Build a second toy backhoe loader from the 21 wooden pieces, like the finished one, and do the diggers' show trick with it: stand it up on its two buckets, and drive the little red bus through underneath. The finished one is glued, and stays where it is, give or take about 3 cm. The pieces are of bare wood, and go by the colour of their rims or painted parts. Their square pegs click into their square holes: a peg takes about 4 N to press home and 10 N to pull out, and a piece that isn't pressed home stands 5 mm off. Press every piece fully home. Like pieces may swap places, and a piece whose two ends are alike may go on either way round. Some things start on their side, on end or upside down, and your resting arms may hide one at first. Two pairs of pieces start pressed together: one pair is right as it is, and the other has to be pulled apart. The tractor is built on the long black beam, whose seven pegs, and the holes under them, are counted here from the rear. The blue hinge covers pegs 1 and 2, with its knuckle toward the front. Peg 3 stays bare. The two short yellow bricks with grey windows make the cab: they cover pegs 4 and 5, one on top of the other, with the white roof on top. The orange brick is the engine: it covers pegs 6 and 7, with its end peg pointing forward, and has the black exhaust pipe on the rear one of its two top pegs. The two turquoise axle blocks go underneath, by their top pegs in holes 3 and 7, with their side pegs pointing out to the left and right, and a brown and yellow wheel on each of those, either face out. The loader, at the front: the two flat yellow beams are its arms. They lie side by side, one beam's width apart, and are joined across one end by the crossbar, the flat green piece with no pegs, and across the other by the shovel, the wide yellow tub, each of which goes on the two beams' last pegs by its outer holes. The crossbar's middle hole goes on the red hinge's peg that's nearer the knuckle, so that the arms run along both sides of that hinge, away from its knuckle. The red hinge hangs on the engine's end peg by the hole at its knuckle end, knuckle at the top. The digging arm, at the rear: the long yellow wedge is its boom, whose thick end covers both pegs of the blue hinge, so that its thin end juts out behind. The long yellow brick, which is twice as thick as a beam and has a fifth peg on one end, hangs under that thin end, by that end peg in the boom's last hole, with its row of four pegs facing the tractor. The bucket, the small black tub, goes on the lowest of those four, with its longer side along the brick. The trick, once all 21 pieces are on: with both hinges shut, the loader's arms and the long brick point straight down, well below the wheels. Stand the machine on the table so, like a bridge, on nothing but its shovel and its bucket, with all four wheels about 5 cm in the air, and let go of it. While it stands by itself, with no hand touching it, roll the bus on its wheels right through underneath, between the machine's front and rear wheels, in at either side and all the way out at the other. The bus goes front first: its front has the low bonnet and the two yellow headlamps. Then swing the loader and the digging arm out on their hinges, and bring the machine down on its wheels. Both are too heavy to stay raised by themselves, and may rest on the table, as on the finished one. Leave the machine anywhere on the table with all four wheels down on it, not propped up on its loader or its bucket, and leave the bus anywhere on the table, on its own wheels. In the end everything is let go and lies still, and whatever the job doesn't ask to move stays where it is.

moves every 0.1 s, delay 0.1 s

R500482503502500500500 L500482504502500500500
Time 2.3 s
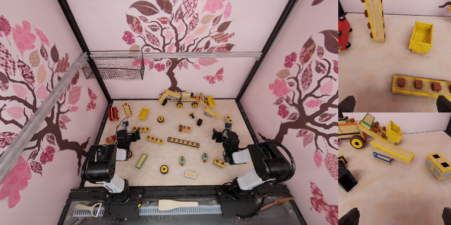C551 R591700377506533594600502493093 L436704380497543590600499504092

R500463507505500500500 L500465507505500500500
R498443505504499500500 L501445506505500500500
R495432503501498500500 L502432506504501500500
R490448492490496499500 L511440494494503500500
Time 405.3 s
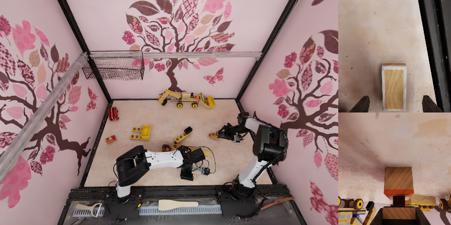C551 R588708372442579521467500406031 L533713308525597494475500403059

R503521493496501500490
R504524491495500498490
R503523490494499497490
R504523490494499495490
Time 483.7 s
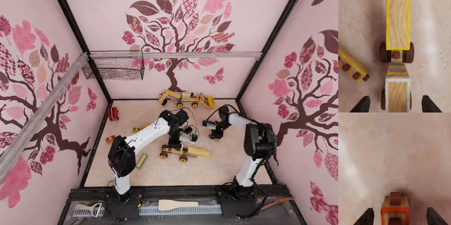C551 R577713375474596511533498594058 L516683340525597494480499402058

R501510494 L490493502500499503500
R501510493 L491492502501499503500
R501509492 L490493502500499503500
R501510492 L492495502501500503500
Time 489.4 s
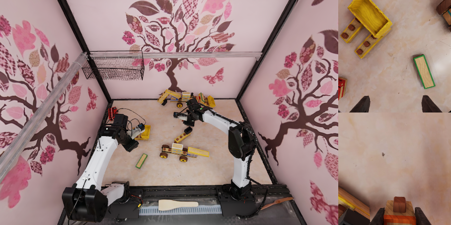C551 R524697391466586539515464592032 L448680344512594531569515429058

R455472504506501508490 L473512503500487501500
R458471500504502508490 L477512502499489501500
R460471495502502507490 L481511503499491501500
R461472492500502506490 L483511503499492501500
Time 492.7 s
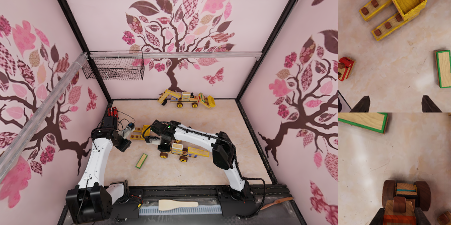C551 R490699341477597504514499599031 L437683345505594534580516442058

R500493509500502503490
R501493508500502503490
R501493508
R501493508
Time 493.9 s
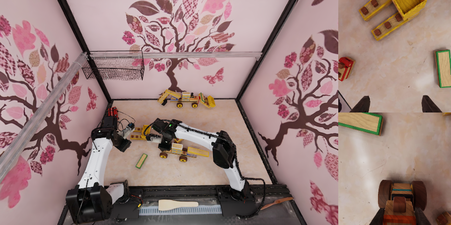C551 R491699343475597503516501599031 L437683345505594533580516442058

R497495500
R497495500
R497495499
R497495498
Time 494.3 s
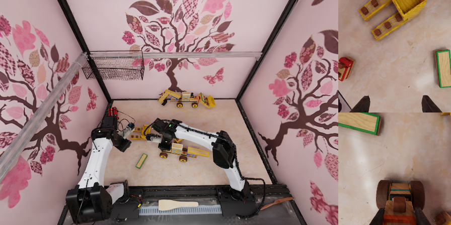C551 R491699344475597504517500599031 L437683345505594533580516442058

R498495498
R498496499
R499498499
hold
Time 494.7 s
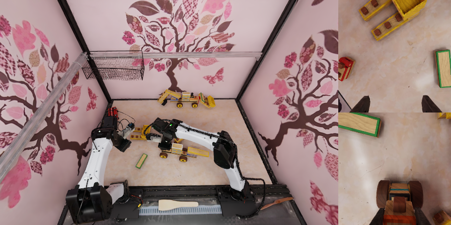C551 R490697344474596505516499599031 L437683345505594533580516442058

hold
R500500499
R502500500
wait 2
R500501499
R501503499
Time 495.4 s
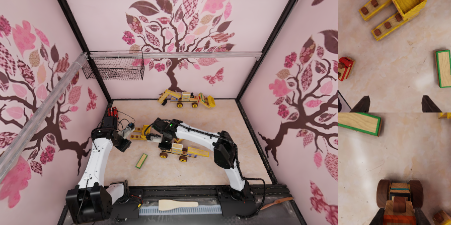C551 R491697344474596505516499599031 L437683345505594533580516442058

R501503499
hold
hold
hold
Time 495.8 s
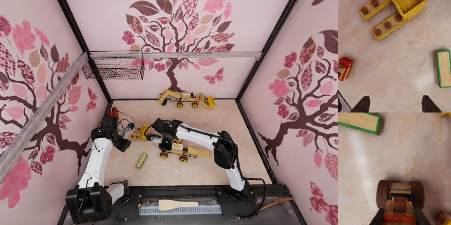C551 R491698343474596505515499599031 L437683345505594533580516442058

R499500500
R500501500
hold
R500502500
hold
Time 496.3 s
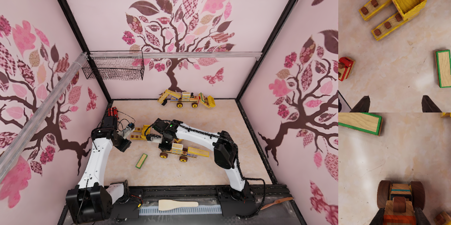C551 R491698343474596504515500599031 L437683345505594533580516442058

hold
R500502501
hold
R500502501
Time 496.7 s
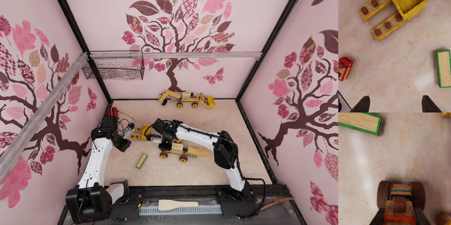C551 R491699343473596504515500599031 L437683345505594533580516442058

R500502501
R500502500
R501503500
R501503500
R501503500
R501504500
R501505500
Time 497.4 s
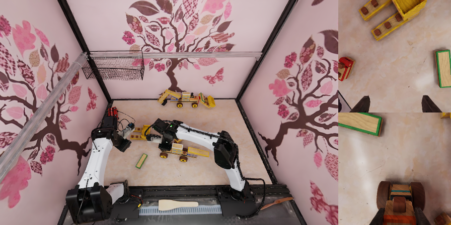C551 R491699343473596505515500599031 L437683345505594533580516442058

R503513499499501497490
R505521498498501495490
R507527497497501494490
R510532495495501491490
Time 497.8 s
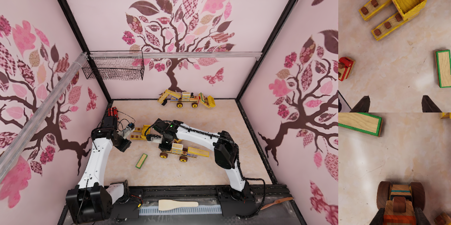C551 R491699343472596505515499599031 L437683345505594533580516442058

R511533495495501491490
R511533495495501491490
R511533495495501491490
R511533495495501491490
R511532495495501491490
R511532495495501491490
R511532495495501491490
R511533495495501491490
R511532495495501491490
R511532495495501491490
R511532495495501491490
R511533495495501491490
R505520498497501495490
R499508502500501499490
R500506502
R500504501
R500504501
R500504501
R500504501
R500504501
R500504501
R500504501
R500504501
R500504501
R500504501
R500504501
R500504501
R500504501
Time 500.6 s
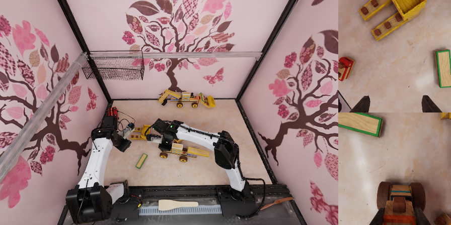C551 R490699343472596505516500599031 L437683345505594533580516442058

R501504501
R501504500
R501503500
R501503500
R498491502501500501490
R494478504502500503490
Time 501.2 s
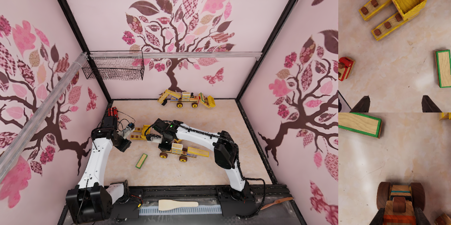C551 R490699343472596505516500599031 L437683345505594533580516442058

R497483501501500502490
R502490497499500501490
R499493494499499501490
R495490493
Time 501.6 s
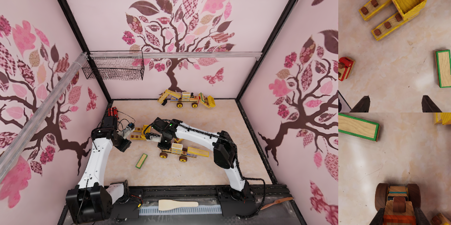C551 R489697344472596506516498599031 L437683345505594533580516442058

R493489493500498502490
R495491495
R498493495500499501490
R501496495
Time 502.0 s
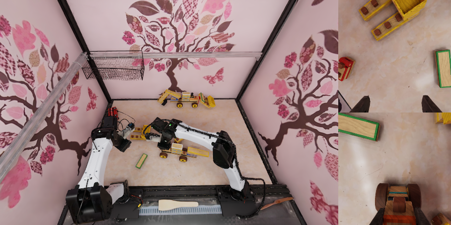C551 R489698345473596506516499599031 L437683345505594533580516442058

R502498495499499500490
R502498495
R502498496
R503498496
R503498496499500500490
R503498496
R503498496
R503498496
R503498496
R502498496
R502497496
R501495497
R500495498
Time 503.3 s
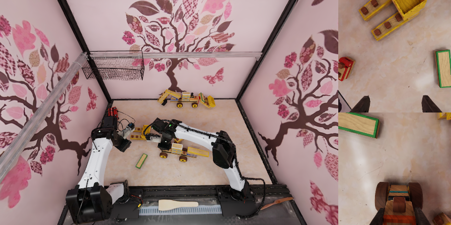C551 R490699344474597505516499599031 L437683345505594533580516442058

R500494499
R500494499
R500494498
R499494498
R499494499
R499494500
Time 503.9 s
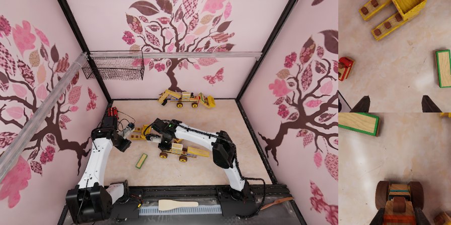C551 R490699344475597505516500599031 L437683345505594533580516442058

R499495500
R498495500
R498498500
hold
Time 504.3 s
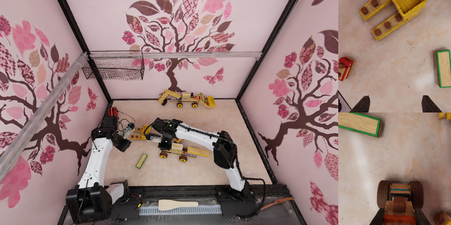C551 R490697344474596505516500599031 L437683345505594533580516442058

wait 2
R500498501
R501495501501500502490
R501497501
R501500501
R500503501501500501490
R500507501500500500490
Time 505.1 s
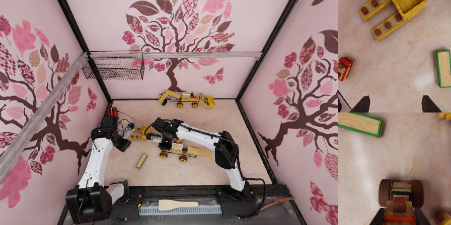C551 R491697343473596505516500599031 L437683345505594533580516442058

R500506502
R500505502
R500504502
R500505502
R500505502
R500505502
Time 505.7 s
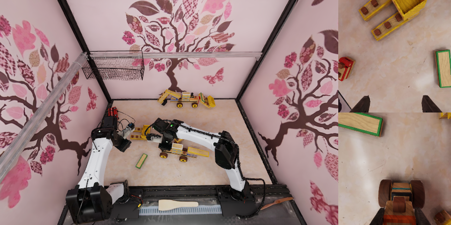C551 R491697343473596505516500599031 L437683345505594533580516442058

R500504502
R500504502
R500503502
R500503501
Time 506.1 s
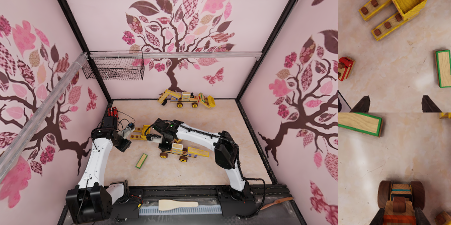C551 R491698343473596505516500599031 L437683345505594533580516442058

R500503501
R500503500
R500504500
R501504500
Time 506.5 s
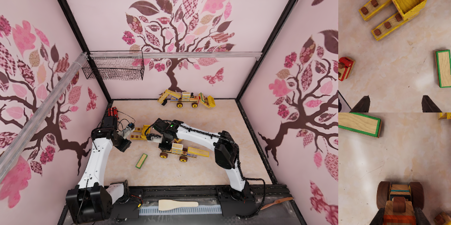C551 R491698343472596505516499599031 L437683345505594533580516442058

R501504500
R500504500
R500503500
R500503500
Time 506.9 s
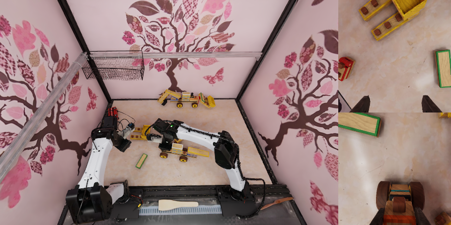C551 R491699344472596505517499599031 L437683345505594533580516442058

R500504500
R500505500
R502513498499500497490
R504521497498500496490
R508526496496500494490
R511531494495500492490
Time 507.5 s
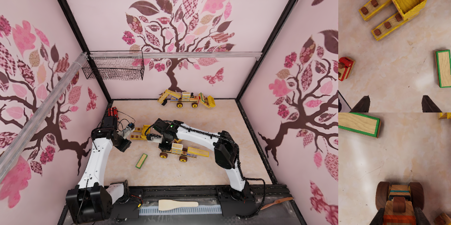C551 R491700344472596505517499599031 L437683345505594533580516442058

R510526493495500492490
R510526493496500492490
R511526493496500492490
R511526493495500491490
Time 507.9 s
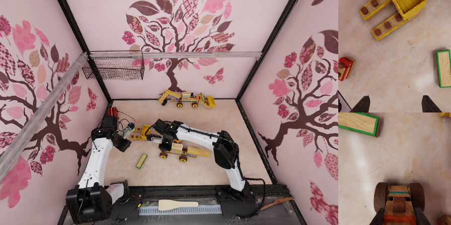C551 R491700344472596505517500599031 L437683345505594533580516442058

R511525493495500491490
R511525493495500491490
R511525493495500491490
R511523493496500492490
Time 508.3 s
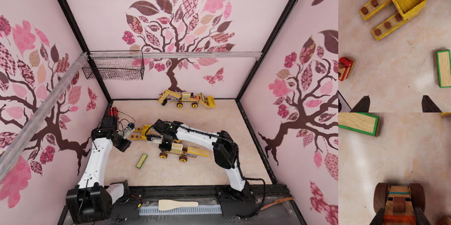C551 R491701344472596505516500599031 L437683345505594533580516442058

R511521493496500492490
R511520494496500493490
R511520494496500493490
R510520494496500493490
R505508497499500497490
R498496500501500501490
R499494500
R500492500
R500492500
R500492500
R500492499
R500492500
R500492500
R500492500
R499492500
R499493500
R498492501
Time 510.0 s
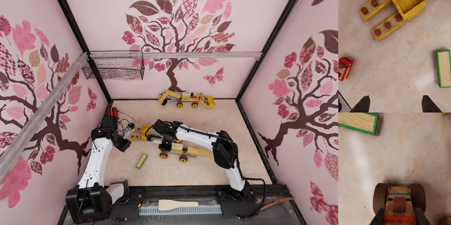C551 R491701343473596504516500599031 L437683345505594533580516442058

R498493501
R497493501
R496493502
R496493503
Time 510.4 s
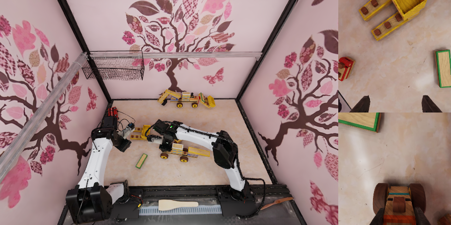C551 R492701343474597503516501599031 L437683345505594533580516442058

R496497502501500502490
R496501500
R496502500501499501529
R497502500501500501529
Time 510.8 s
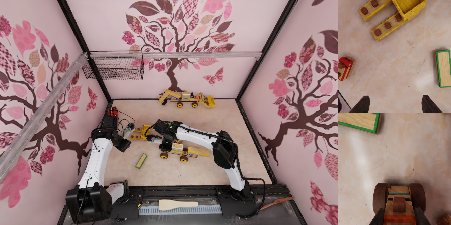C551 R491701343474596504516501599038 L437683345505594533580516442058

R497503501501500501520
R498503501
R498503501
R498503500
R498503501
R499504500
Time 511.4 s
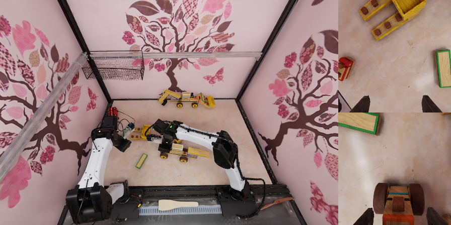C551 R491700344473596504516500599058 L437683345505594533580516442058

R501489501501500501500
R503474502501500502500
R503475501
R505468501
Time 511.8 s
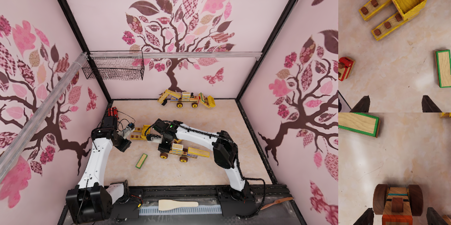C551 R490698344472596505516500599058 L437683345505594533580516442058

R508467499
R511463498 L510500504500501499500
R513461498 L520500508500502499500
R515460498 L532500513501503498500
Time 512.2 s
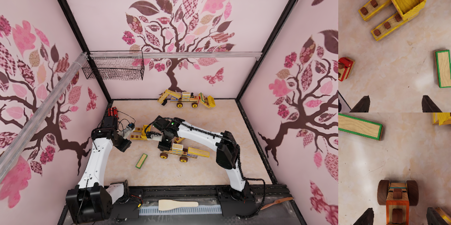C551 R491692344471595506516499599058 L438683345506594533579516441058

R517461498 L537499518501502498500
R517465498 L534497521
R528471497499504499500 L534496523502499498500
R539476496498507498500 L535496524503498498500
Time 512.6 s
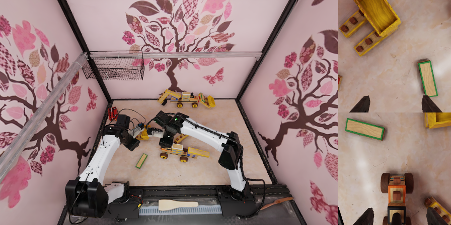C551 R493682344470595507517498599058 L451685347510595530575512435058

R547479496498511498500 L538498524502499498500
R552486498498514498500 L540499524502499498500
R552494500499516499500 L541499524502499498500
R552499502499518499500 L541499524502499498500
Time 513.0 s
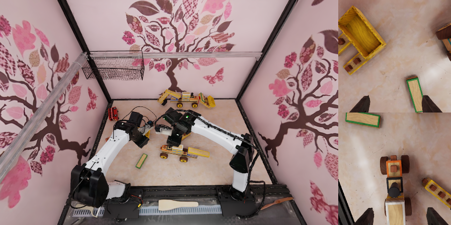C551 R508676342472595509527499596058 L465687352513595527572510431058

R549500505500518500500 L541499523502500498500
R546498507502519501500 L542499523502500498500
R545499507502518501500 L542500523502500497500
R545499506502518501500 L543500523501500497500
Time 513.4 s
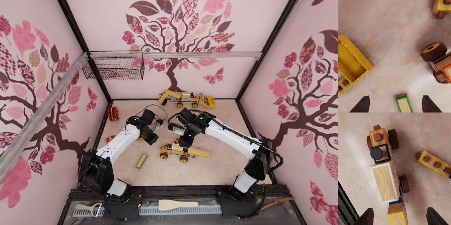C551 R522676342474596513541499591058 L477689356515595526569508428058

R546499506502518501500 L543500522501500498500
R546500506502518501500 L544500522501501498500
R547501505502518501500 L544501520501501498500
R547501505502518501500 L543502520500501498500
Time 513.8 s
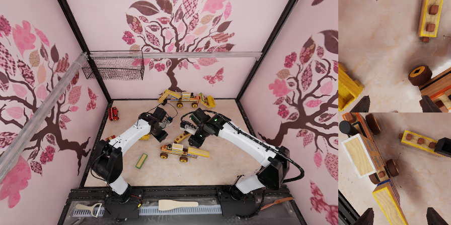C551 R536675343475595519556498583058 L491690361518596524567506426058

R546502504501518500500 L543502519500501498500
R546502504501518500500 L543503518499501499500
R546504503501517500500 L543505515498502499500
R548505502501517499500 L542506513497502500500
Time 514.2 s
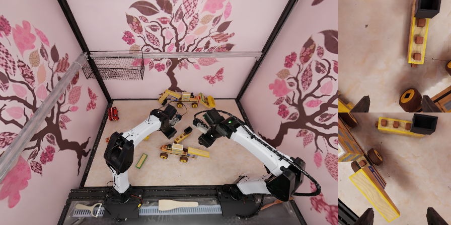C551 R553675344478594526572497569058 L507692367520595522564504423058

R547505502501517499500 L540508511497502500500
R547505503500516499500 L540508510496502500500
R547507502500515499500 L539508509496502500500
R547509501499515499500 L535507507496502501500
